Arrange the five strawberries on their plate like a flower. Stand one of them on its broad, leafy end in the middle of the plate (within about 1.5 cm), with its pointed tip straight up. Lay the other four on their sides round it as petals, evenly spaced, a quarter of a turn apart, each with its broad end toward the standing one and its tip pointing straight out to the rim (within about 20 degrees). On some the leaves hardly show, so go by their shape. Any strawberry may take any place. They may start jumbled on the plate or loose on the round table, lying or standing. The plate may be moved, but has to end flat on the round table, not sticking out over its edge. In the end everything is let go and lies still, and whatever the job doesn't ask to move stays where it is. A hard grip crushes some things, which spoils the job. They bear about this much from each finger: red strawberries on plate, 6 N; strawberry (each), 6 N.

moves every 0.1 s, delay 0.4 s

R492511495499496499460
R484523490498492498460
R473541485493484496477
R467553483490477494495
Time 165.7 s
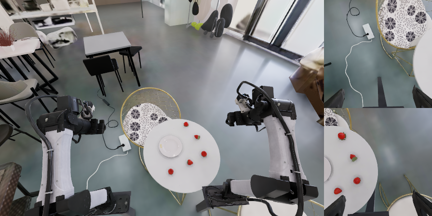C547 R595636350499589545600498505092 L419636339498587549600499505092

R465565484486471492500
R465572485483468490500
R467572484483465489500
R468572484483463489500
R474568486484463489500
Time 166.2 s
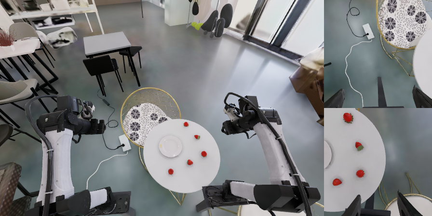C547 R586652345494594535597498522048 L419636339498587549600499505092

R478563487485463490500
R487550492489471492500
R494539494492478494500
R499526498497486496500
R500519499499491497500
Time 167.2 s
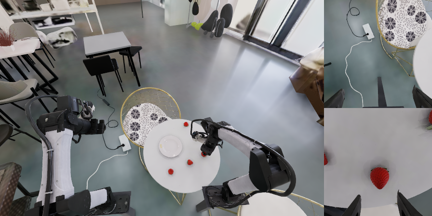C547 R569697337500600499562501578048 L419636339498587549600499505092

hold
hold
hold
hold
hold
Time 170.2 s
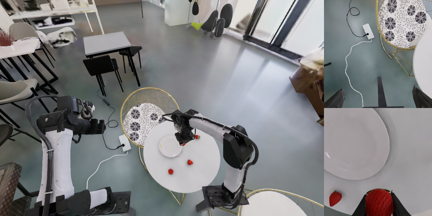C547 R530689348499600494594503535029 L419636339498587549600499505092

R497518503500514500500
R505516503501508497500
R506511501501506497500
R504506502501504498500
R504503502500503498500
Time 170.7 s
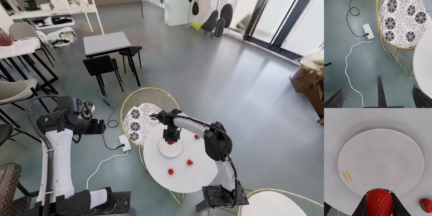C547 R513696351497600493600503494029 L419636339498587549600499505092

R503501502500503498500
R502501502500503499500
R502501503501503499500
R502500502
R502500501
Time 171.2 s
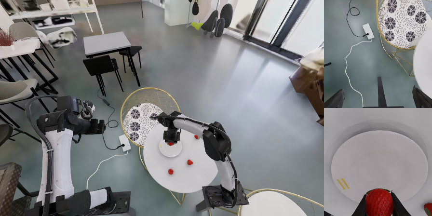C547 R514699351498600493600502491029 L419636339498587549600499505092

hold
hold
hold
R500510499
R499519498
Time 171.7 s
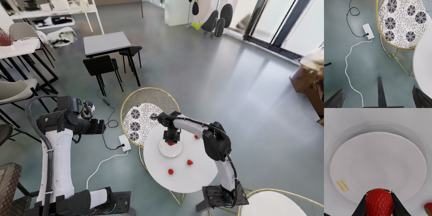C547 R514699351499600494599501489029 L419636339498587549600499505092

R500522497
R501521496
R500515497
R500512497
R500507498
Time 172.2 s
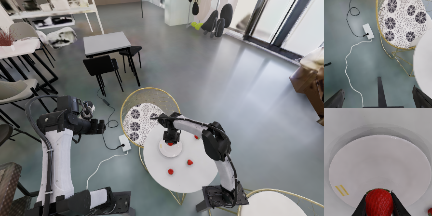C547 R514702352498600495599501488029 L419636339498587549600499505092

R500504498
R499503498
R499502498
R500502498
R499502498
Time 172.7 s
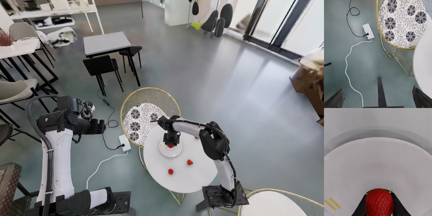C547 R515707351499600494599501488029 L419636339498587549600499505092

R499502498
R499501499
hold
R500501499499499500518
R500501499499499500518
R497491502501500502509
R495481505503500503500
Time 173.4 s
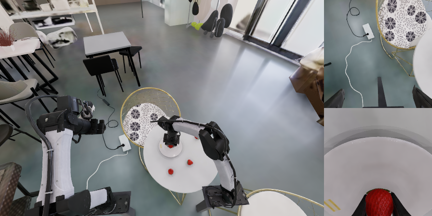C547 R515708351499600494599500488029 L419636339498587549600499505092

R495467505504500504500
R494453506504500505500
R502441513506495506500
R511434520509489508500
R534442523508479507500
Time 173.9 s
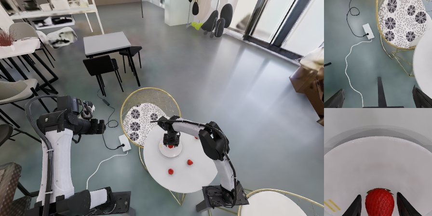C547 R515708351499600493599500488047 L419636339498587549600499505092

R557453526507472505500
R570463528506466503500
R574471525506462501500
R572477527507459501500
R571481528508457500500
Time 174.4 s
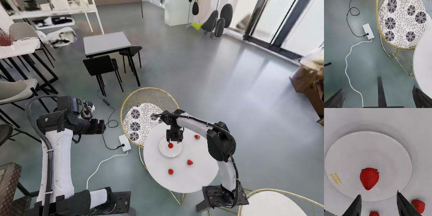C547 R521694353499600494600501499047 L419636339498587549600499505092

R564496524505458500500
R558509519501459499500
R539515512500467499500
R524518507500475499500
R507518501500483500500
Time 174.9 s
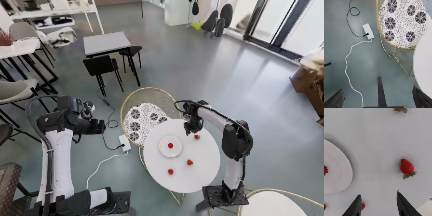C547 R550688365499600497593502537047 L419636339498587549600499505092

R498515498500488500500
R498507498500493500500
R500502499499496500500
hold
hold
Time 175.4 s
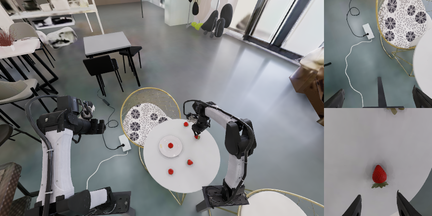C547 R562695369501600498576500565047 L419636339498587549600499505092

R499497501
R499497501
R499497501
R499497502
R499497502
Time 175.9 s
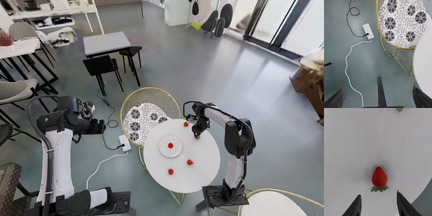C547 R562697369502600498574500567047 L419636339498587549600499505092

R499497502
R499497502
R499497502
R499497502
R500509502501497501500
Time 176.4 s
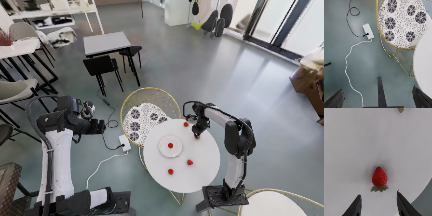C547 R562697369502600498573500569047 L419636339498587549600499505092

R502520501501494501500
R502526498500495500500
R504530490496497499500
R504527490496499499500
R504523491496500499500
R504517491496500499500
R504513492496500499500
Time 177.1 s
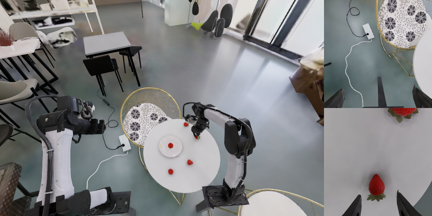C547 R561700371501600502570498572047 L419636339498587549600499505092

R504511492497500500500
R504511492497500500500
R503510492497500500500
R503509492497501500500
R502507494
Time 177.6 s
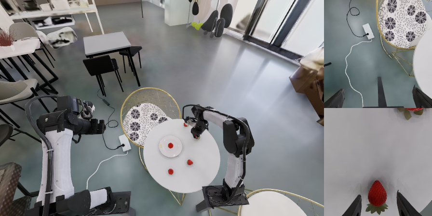C547 R561704371501600501569499572047 L419636339498587549600499505092

R501505496
R500503498
R500502499
hold
hold
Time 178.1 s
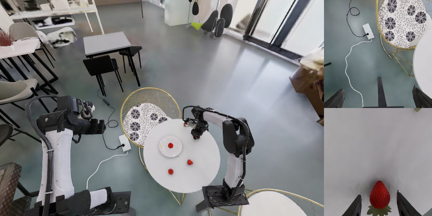C547 R562706369501600499568500573047 L419636339498587549600499505092

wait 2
R500500500500500500475
R501500500500500500475
R500491504502500500487
R499482507505500501500
R499467508505500501500
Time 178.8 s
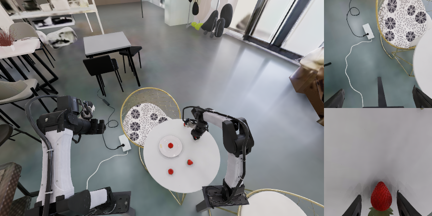C547 R562707369501600499568500573040 L419636339498587549600499505092

R498452509506500501500
R478439508509501506500
R459434506512501510500
R437440498512502512500
R420448492511502511500
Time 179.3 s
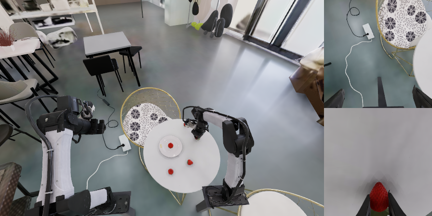C547 R562706368502600496568502573022 L419636339498587549600499505092

R416465492510503508500
R418478495509505505500
R421485495508507505500
R422492495508508505500
R439505492506508504500
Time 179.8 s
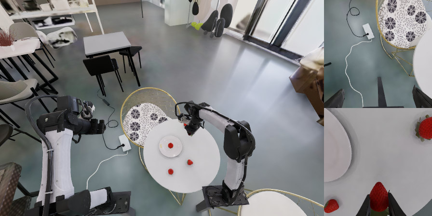C547 R543690366493600503567502574022 L419636339498587549600499505092

R455514492506507503500
R478517497504506500500
R494520498502505498500
R502518499502503497500
R502514500502502497500
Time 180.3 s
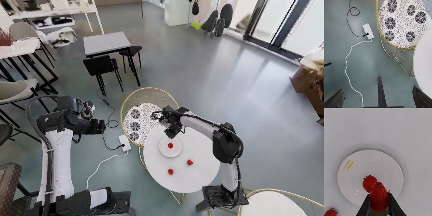C547 R512690360485598510569503572022 L419636339498587549600499505092

R501507500502501497500
R500502501502500498500
R500500501503500498500
R500499501503500498500
R500499501503500498500
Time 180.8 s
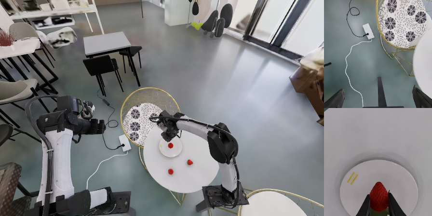C547 R509697359485598511572503569022 L419636339498587549600499505092

R500498501503500498500
hold
hold
hold
hold
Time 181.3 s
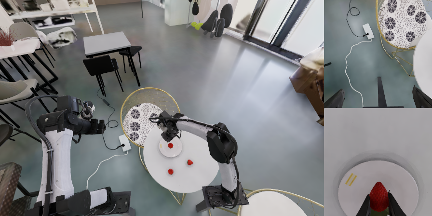C547 R509698359485598512572502569022 L419636339498587549600499505092

hold
hold
hold
R498508500
R497518500500498500500
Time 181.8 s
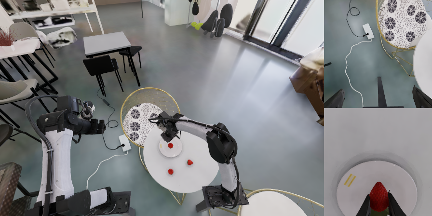C547 R509698359487598514572500569022 L419636339498587549600499505092

R499521499
R501522498
R502520498498499498500
R501517498
R501513498498499499526
R501510498498499499526
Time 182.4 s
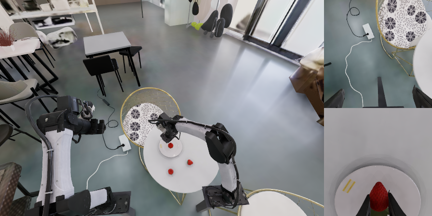C547 R508701360485598515572500569022 L419636339498587549600499505092

R499497501500499501513
R496486504502499502500
R496471504502498503500
R496456504503498503500
R510449489502489500500
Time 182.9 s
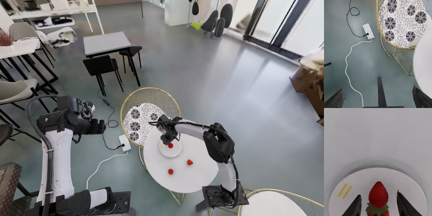C547 R508704360486598515572500569047 L419636339498587549600499505092

R524448475502480497500
R538454460501472495500
R547467451500468494500
R552480446498466493500
R553487444497465493500
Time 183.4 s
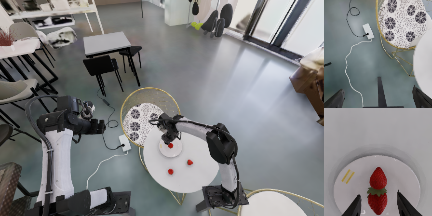C547 R511697356489599512570499572047 L419636339498587549600499505092

R549495449497465494500
R544502453497466495500
R528516470496472495500
R515527483495478495500
R506527493496485497500
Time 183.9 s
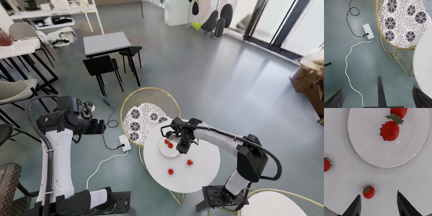C547 R532687335496600506540497592047 L419636339498587549600499505092

R503522496497491498500
R501512497497494499500
R500506498498496499500
R500503498498497500500
R500502498
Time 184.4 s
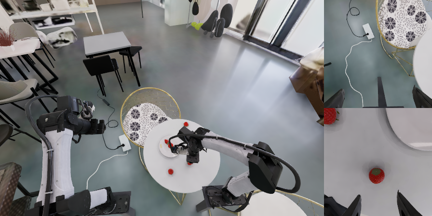C547 R542693326501600501514499599047 L419636339498587549600499505092

R500502498
hold
hold
hold
hold
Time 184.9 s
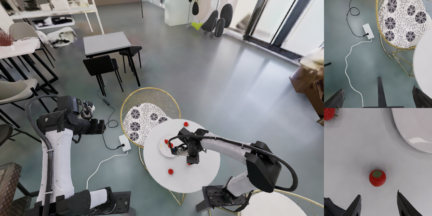C547 R542696325501600500511499599047 L419636339498587549600499505092

hold
hold
R499512499499502500500
R499524498500504500500
R500529496499504500500
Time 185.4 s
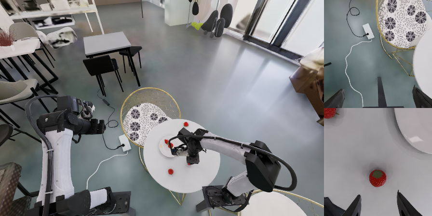C547 R542696325502600500509500600047 L419636339498587549600499505092

R501526495499503499500
R500518497
R499513498
R499506498
R499502499
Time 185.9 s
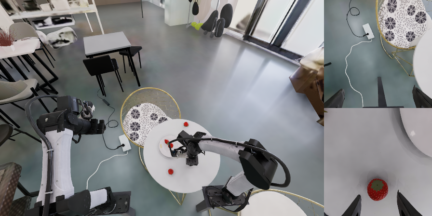C547 R542704325502600500510500599047 L419636339498587549600499505092

hold
R498500499
R498500499
R498500499
hold
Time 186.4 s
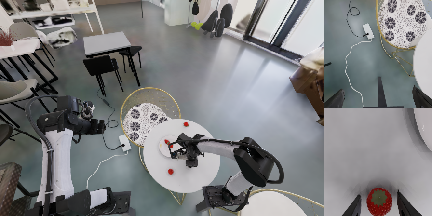C547 R543708325502600499510500599047 L419636339498587549600499505092

hold
hold
hold
hold
R500500500500500500477
R500500500500500500477
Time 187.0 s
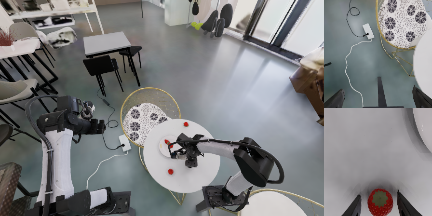C547 R542708324502600500512500599047 L419636339498587549600499505092

R497493504501500502488
R494487507503500504500
R494472507504500504500
R493457507504500505500
R486450523505490502500
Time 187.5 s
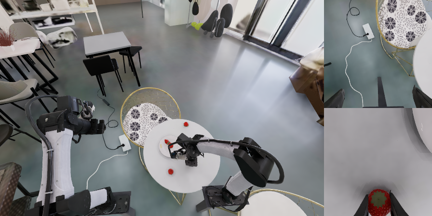C547 R542708324502600500512500599025 L419636339498587549600499505092

R480452538505481499500
R471460557506469495500
R468469567506461492500
R466477575507456490500
R468482577507454489500
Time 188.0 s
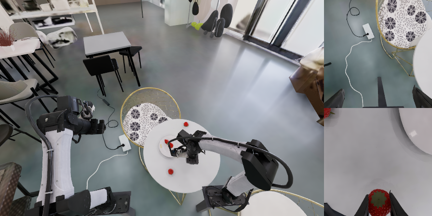C547 R541698326502600500508500600025 L419636339498587549600499505092

R474495568507457490500
R480506558507461491500
R497516535503473491500
R509521519501484492500
R508517508501491495500
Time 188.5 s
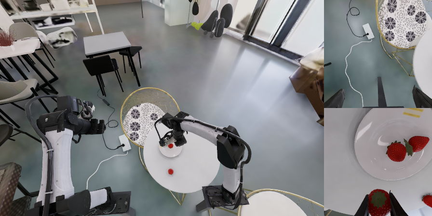C547 R523689350510599506462498593025 L419636339498587549600499505092

R504515501500494496500
R504509501500495496500
R504506503500497497500
R505504503500498497500
R505503503500498497500
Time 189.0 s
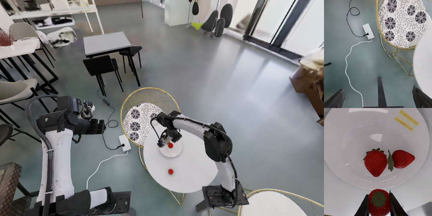C547 R519696358514598511439499579025 L419636339498587549600499505092

R505503503500498497500
R505503503501498497500
R504503503
R504501502
R502501502
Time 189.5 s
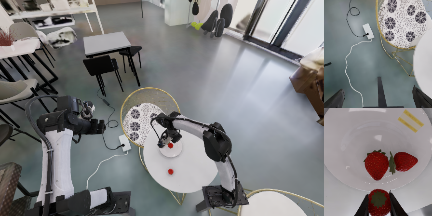C547 R520697358514598511438500578025 L419636339498587549600499505092

hold
hold
hold
hold
R500508500
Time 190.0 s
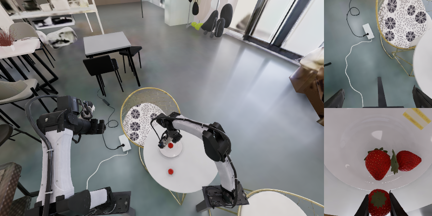C547 R520698359516598512436501577025 L419636339498587549600499505092

R500517501500502500500
R501519500
R502517499
R501512499
R500508499
R500505499
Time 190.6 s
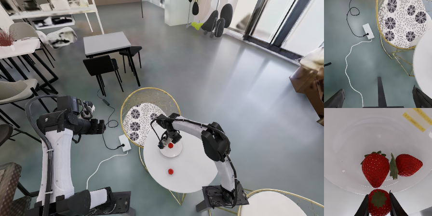C547 R520701359516598513436500577025 L419636339498587549600499505092

R500502499
R500500500
hold
R500500500500501501523
R500500500500501501523
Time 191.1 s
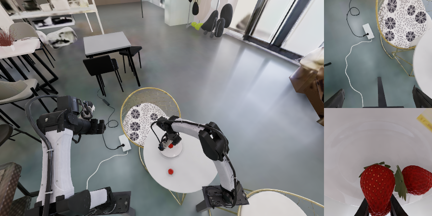C547 R520706359517598512436501577025 L419636339498587549600499505092

R498490502501501502511
R495480505503501504500
R494465506504501505500
R494451506505501505500
R500443516498509518500
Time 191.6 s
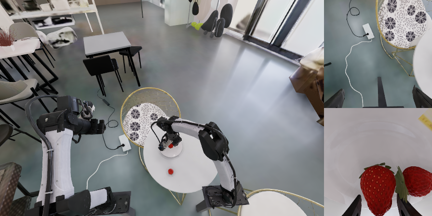C547 R520706359517598512436501577047 L419636339498587549600499505092

R507440525491518530500
R524454539484526540500
R532469546480529545500
R534475548482527551500
R530477550485525555500
